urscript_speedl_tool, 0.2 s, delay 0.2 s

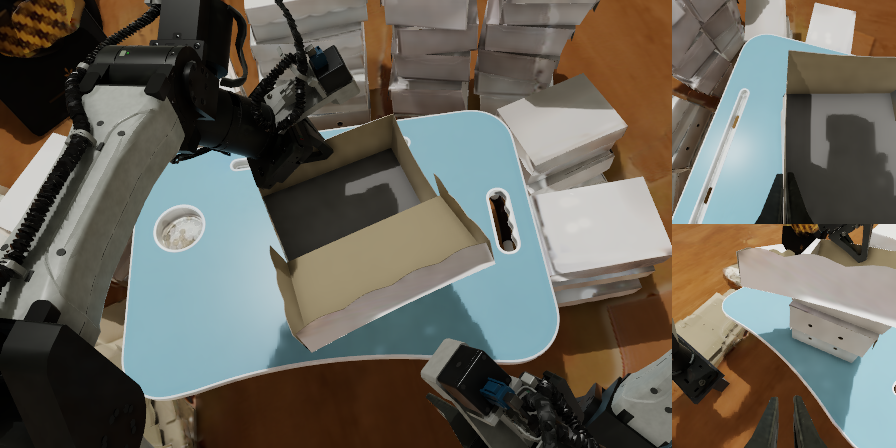R 32 469 63, -66 53 54, 64 1 77, 11. L -81 507 343, 59 78 22, 35 -1 -94, 2. Camera 697, -11 89 44, 99 13 0

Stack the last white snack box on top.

speedl(in_tool([0.000, 0.000, 0.000, 0.00, 0.00, 0.00]), a=5) # right
rq_move(228) # right
speedl(in_tool([0.001, 0.000, -0.002, 0.00, 0.00, 0.00]), a=5) # left
rq_move(253) # left
